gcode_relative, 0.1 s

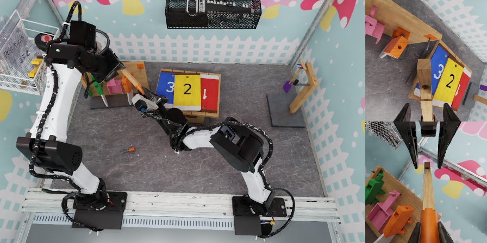R 355 149 258, 72 64 25, 43 -70 57, 19. L 396 225 323, 54 -31 -78, 41 -72 56, 35. Camera -139 -19 922, 48 2 -87, 4 -100 0

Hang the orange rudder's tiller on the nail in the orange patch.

T1 G91 G1 X0.0 Y0.0 Z0.0 A0.0 B0.0 C0.0 S0.0
T2 G91 G1 X-0.4 Y0.0 Z0.2 A0.0 B0.0 C0.0 S35.1
